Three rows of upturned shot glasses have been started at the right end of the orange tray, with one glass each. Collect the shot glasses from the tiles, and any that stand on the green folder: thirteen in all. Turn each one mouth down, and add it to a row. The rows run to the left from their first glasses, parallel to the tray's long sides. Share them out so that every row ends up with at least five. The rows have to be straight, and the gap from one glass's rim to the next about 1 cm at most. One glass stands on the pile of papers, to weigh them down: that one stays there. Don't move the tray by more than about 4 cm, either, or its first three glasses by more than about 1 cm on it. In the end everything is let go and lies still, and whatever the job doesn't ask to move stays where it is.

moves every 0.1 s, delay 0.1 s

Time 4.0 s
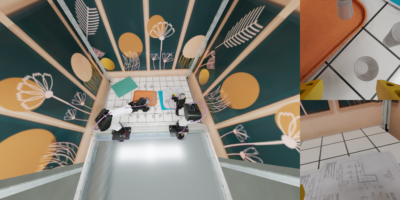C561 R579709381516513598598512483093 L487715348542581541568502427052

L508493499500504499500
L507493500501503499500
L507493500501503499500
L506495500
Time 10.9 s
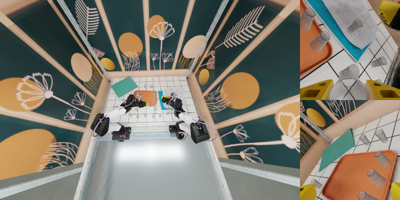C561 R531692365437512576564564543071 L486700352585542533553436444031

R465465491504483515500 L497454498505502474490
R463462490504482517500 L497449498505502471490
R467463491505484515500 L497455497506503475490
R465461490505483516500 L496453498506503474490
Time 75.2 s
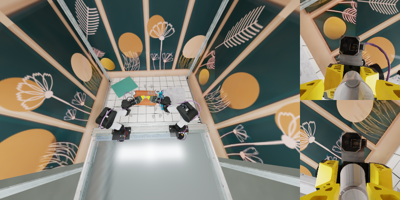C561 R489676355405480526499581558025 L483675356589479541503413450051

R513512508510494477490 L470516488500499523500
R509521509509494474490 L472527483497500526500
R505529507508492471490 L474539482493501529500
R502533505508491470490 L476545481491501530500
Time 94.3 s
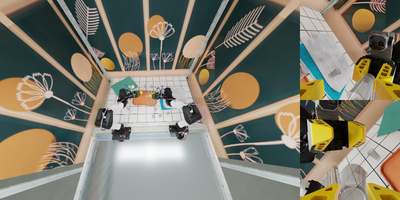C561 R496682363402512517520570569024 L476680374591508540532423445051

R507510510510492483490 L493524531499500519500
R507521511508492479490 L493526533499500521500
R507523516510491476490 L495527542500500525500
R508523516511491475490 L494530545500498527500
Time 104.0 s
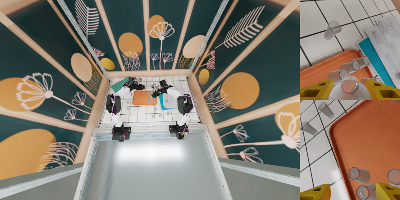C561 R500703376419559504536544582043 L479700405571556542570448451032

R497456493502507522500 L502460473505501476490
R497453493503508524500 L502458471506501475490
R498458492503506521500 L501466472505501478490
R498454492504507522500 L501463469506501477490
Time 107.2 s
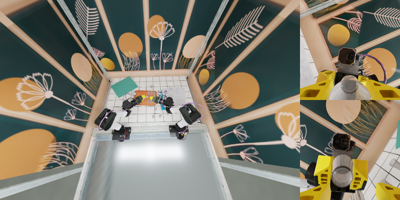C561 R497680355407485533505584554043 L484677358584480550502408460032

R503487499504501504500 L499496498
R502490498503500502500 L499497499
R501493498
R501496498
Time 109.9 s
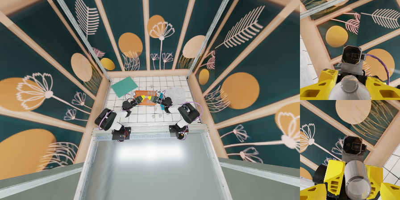C561 R492675354406479529499582558051 L484676357584478550501409459032

R488504505
R491505506
R493504505
R493504506
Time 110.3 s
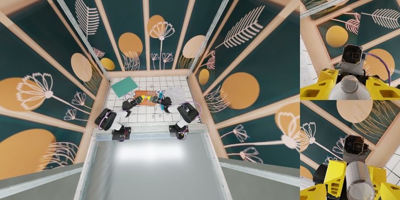C561 R490675354406479527498582558051 L484676357584478550501409459032

R493504506
R493504506
R494504504
R496503502
R498501501
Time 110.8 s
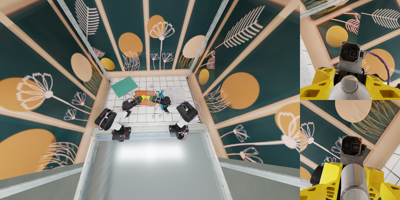C561 R489676355406480527499582557051 L484676357584478550501409459032

hold
hold
hold
hold
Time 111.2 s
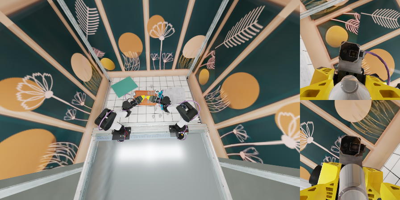C561 R489676355406480527499582557051 L484676357584478550501409459032

R500500500500500500460
R500500500500500500460
R500500500500500500478
R500501500500500500487
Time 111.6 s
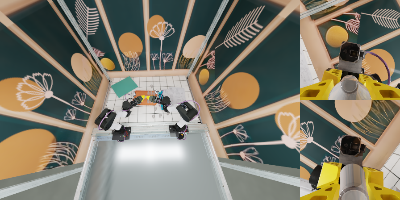C561 R489676355406480527499582558025 L484676357584478550501409459032

R500501500500500500487
R500501500500500500487
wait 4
L500499499501501500521
L500499499501501500521
L500499499501501500516
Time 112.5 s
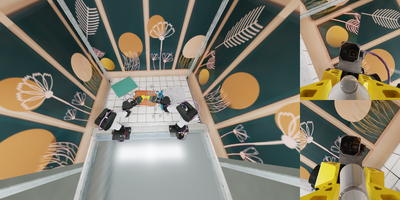C561 R488677355406480527499582557025 L484676357584478550501409459043

R501497499
R501496499
R501496499
R506498500503498496490 L492500499500499505500
R511499501505497491490 L484502499500498511500
R511504505508495484490 L474507498499497519500
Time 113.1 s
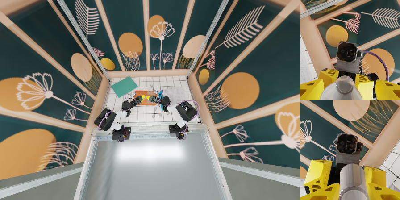C561 R488677355405482525500581558025 L483676357584479550502409459051

R512510511510495479490 L468514497498496524500
R506523515509494474490 L468524495496496528500
R500530511508492472490 L471535495492497531500
R496529506508491472490 L473540495490497532500
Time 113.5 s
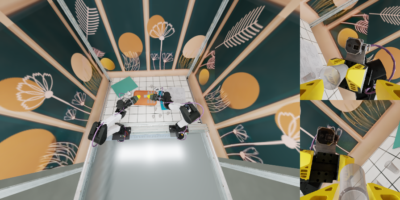C561 R490678359402496521511573568025 L471673355583491555520413455051

R496528505508491472490 L472539494490498532500
R497530505508491472490 L471539491490498532500
R497532505508492472490 L470539489490498532500
R496538504506492471490 L470538486491498531500
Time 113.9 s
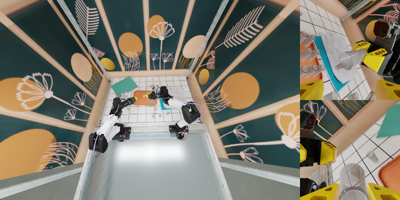C561 R487681363403517515522559578025 L462680354578516560546420462051

R497543505505493470490 L469537484492498531500
R496543504505493469490 L468535484492498530500
R497541504506493469490 L466533485493497531500
R499539503507493469490 L465533486494496531500
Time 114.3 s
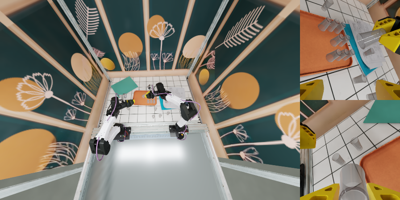C561 R483687367409539511529543585025 L453688351569540561567433468051

R501539503507494469490 L464532486495496531500
R502539503507494469490 L464532486495496531500
R502538503507494469490 L463531488495495531500
R503537503507494469490 L465530489495496532500
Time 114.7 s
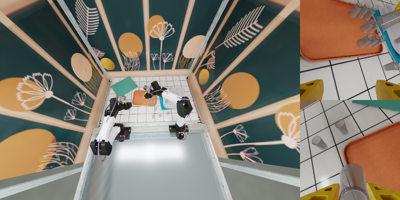C561 R479694369421560511532525592025 L444697347553558561583452473051

R505536502507495470490 L466529490496496531500
R509530500504497476490 L473522492496497524500
R510528499503498479490 L477522494496497521500
R511525500502498480490 L481525494496497519500
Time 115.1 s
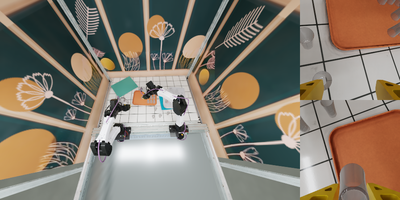C561 R477701371436575514530508595025 L436702346535570563594473478051

R508523501503498482490 L483527494495498519500
R507521499502498484490 L484525494495497517500
R508520498501499485490 L486519497497497515500
R508517498500499487490 L489517498497498513500
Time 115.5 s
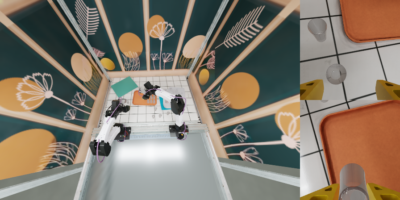C561 R477705371446582517527499596025 L433708345524575561597485480051

R508516499500499488490 L491516500497498512500
R509516498500500489490 L492515502498498511500
R508516497499500489490 L492514503499498511500
R508515497499500490490 L492513503499498510500
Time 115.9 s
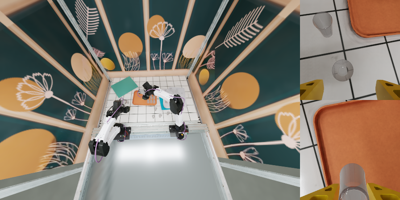C561 R477707372452585519525493597025 L432711344518577561598493480051

R507513497498500491490 L493509503499498508500
R508512497497501493490 L494506503499498506500
R507510497497501494490 L495505502499498504500
R507510496497501495490 L495505502499498504500
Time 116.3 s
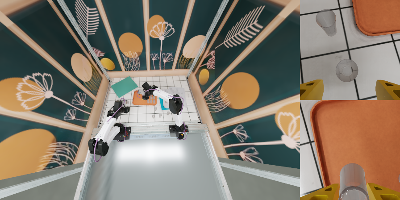C561 R477708372455587520524491597025 L431712344514578561598497481051

R506510496497501495490 L496505501498499503500
R506510496496501496490 L497505501498499503500
R505509496497501496490 L498503500
R504506497498501497490
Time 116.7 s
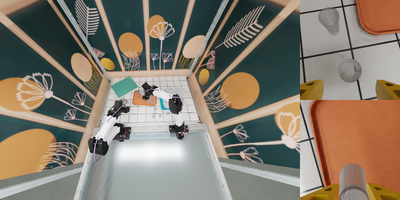C561 R478709372457588519524491597025 L430714345511579560598500482051

R502502499
hold
hold
hold
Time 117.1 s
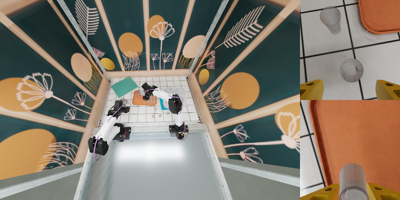C561 R479710371459590518524492597025 L430714345510580560598500483051

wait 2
R499513501497500498490 L502511504496500500494
R499523501495500496490 L503521507493500501494
R499527500494500496490 L503524508492500501500
R502526499494501496490 L503522507493500501500
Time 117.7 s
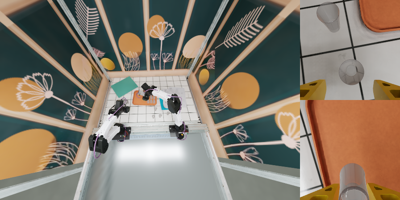C561 R479714372461591516524493597025 L430718346510583555598501482046

R503519499495501497490 L502517507495500501500
R502515500496501498490 L502512508497500500500
R502513501497501498490 L501511507496499500500
R503511501497501499490 L501509506
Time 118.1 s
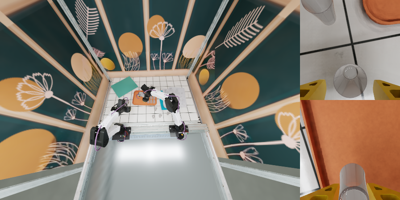C561 R479721372465593512523496597025 L431724347508587548598501482046

R504509501497501499490 L501507505498499500500
R505509502497502499490 L501505506498499500500
R505510501497502499490 L500506505
R504510501497501499490 L500506505497499500500
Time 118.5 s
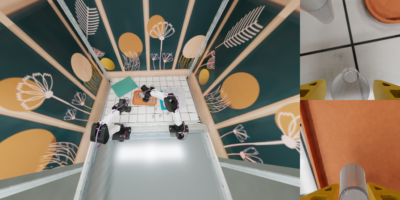C561 R479724371467594510523498597025 L431727348508589545598501482046

R504507501 L500501505
R504504501 L500499504
R504502501 L500496504
R503501501 L500495504
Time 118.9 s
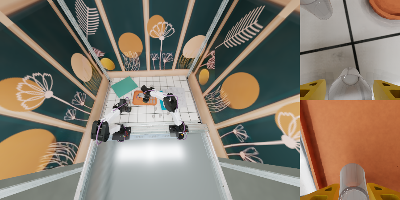C561 R479726371468594509523498597025 L431729348507590543598501482046

R503501501 L500495504
R503501502 L500495504
R503501502 L500495504
R503501501 L500496503
R502501500
hold
R500501498
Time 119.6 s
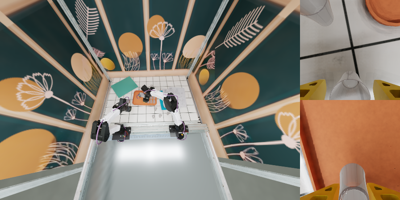C561 R480726372468594510524498597025 L431728349508589544598501482046

R500501498
hold
hold
hold
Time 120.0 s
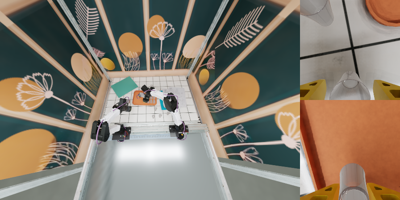C561 R480726372467594509524499597025 L431728350508589544598500482046

hold
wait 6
R500501499500500499540 L500501499500501500471
R500501499500500500540 L500501499500501500471
R500501499500500500533 L500501500500500500485
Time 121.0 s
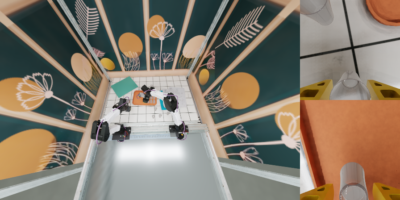C561 R480726372467594509524499597050 L431728349508590544598500482032

R500501500500500500507 L500501500500500500487
L500501500500500500487
L500501500500500500487
hold
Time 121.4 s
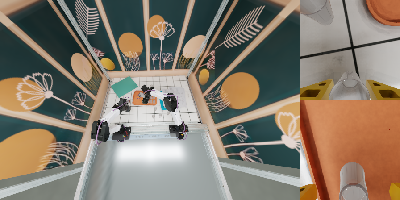C561 R480726372467594509524499597069 L431728349508590544598500482031

hold
R501487499502500502500 L500486500505500500490
R501472499504500504500 L500472500510500499490
R500463499502503511500 L502460500510500491490
R498452500500506520500 L503455501507500483490
R498444501498508526500 L509457501502501478490
R494440505498509531500 L517461498499504475490
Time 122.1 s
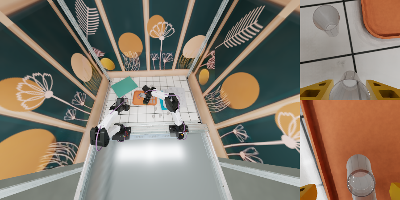C561 R482724369463593505528506596069 L430718351513584552599494485031

R491440505499509533500 L526464495498507473490
R490442502499508534500 L530463495498507471490
R490441500499508534500 L533464496499506470490
R491439501500508535500 L535464497499505470490
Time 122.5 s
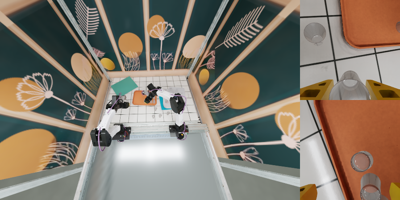C561 R485716368444583503537522591069 L434707352533579551594472483031

R492438501501508536500 L537466498498505469490
R494437500501508536500 L538465499498504469490
R495437500502508536500 L539465501498504469490
R496435500502508536500 L540464503500504469490
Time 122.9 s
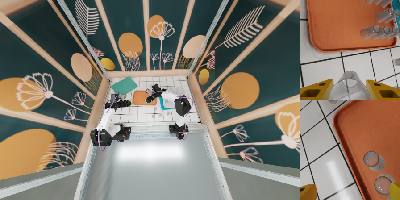C561 R487709366426567504540540583069 L443700351553570548584447484031

R498435499503508536500 L542461506502504469490
R500434499503508535500 L543461507503504469490
R502434498504508535500 L543463506503504469490
R504433497504508535500 L542467505503504469490
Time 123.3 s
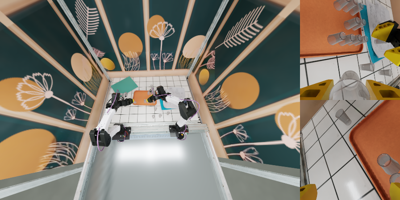C561 R490702363412547509538557573069 L453692353569554547567427485031

R506433496505509536500 L541468504503503469490
R507432495506509536500 L540466505504503469490
R509430494506509536500 L540464505505503468490
R510428492507509536500 L540463506505503468490
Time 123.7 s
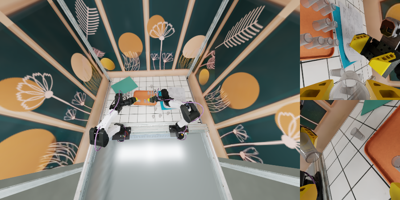C561 R494697360405525517530572562069 L465688354581536546546412488031

R512427490507510536500 L540464505505502468490
R513427488508511535500 L538462505506501468490
R509430489508512533500 L533463505508499470490
R505432490509512532500 L527464505508498472490
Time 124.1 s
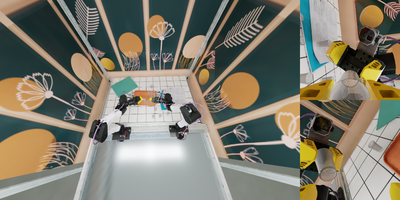C561 R497690357403504525517583553069 L478685355590515542521403491031

R495441492510507525500 L515467504509497479490
R491451496511504519500 L505469502510496485490
R491462500510502513500 L498473500509496490490
R490469502509501510500 L497481498508497493490
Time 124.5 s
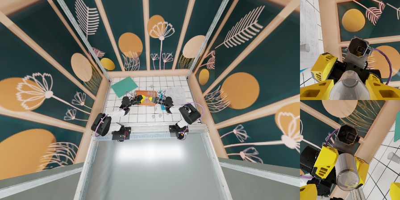C561 R495683354405490529506586551069 L484681357590500543505401489031

R490467502510501509500 L498487497506499495490
R490466502511501509500 L499490496506499496490
R491467501511502509500 L499491496505499497490
R491468502511502509500 L499493497504499498490
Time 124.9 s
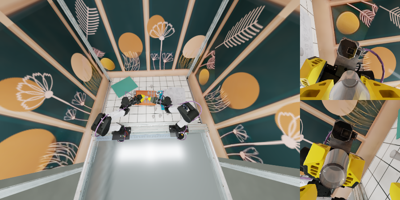C561 R492684354404490527505587549069 L484678357589496544502401486031

R491468502511501509500 L499494499503500498490
R492467502511501509500 L499495499
R495467502512502509500 L500497499
R496468501511502508500
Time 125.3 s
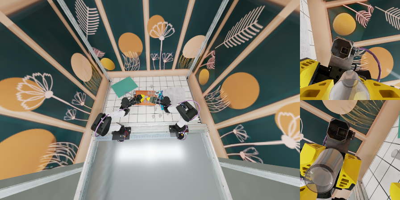C561 R490684355404490526504587549069 L483677357589492545500401483031

R498468501511503508500
R498468501511503508500
R498469501511503508500
R498469501511503508500
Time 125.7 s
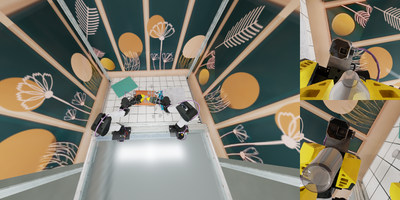C561 R490684354404489526504587550069 L483676357589492545500402482031

R499470501510502508500
R501476501508502506500
R502484500506501504500
R502491499504501502500
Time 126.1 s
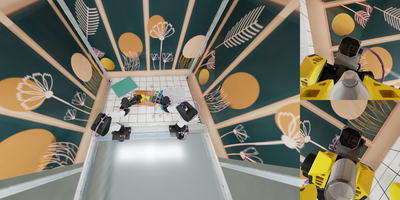C561 R489679355405483527500584554069 L483676357589492545500402482031

R501494498
R501496498
R501497498
R500498498
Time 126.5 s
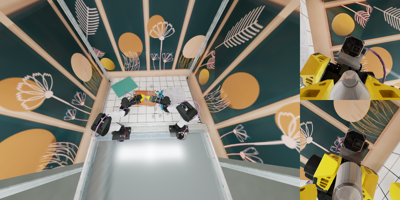C561 R489677355406480527499582557069 L483676357589492545500402482031

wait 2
R500503500
R500503500
R500502500
R500503500
R500503500
R500503500
R500503500
R500503500
R500502500
R500502500499500500460
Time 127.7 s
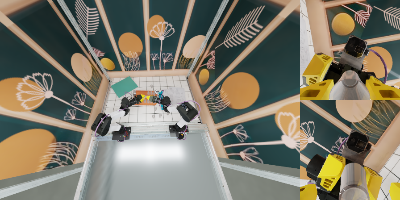C561 R489676355406480527499581558069 L484676357589492545500402482031

R500502500499500500460
R500502500499500500460
R500502500499500500481
R500502500499500500487
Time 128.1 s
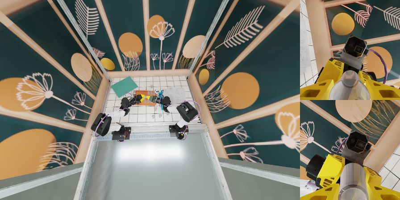C561 R489676355406480527499581558025 L484676357589492545500402482031

R500502500499500500487
R500502500499500500487
R500502500
hold
hold
R500502500
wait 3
L500501500499499501521
L500500500500499501521
L499500501500499500516
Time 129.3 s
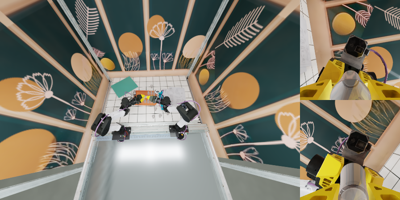C561 R489676355406480527499582557025 L484677357589493545500401484043

L499496500
L499495500
L499495500
R506502502502498494490 L491496500503499505500
R512503504505497489490 L482498500503498510500
